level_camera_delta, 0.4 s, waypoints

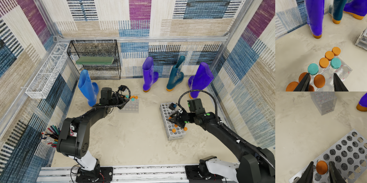R 199 753 389, -62 71 34, 49 0 87, 28. L -87 750 540, 61 49 62, 72 -1 -69, 39. Camera 889, -1 78 62, 100 1 0

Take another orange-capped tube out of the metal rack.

R500498500500500499481 L500475495500500500502
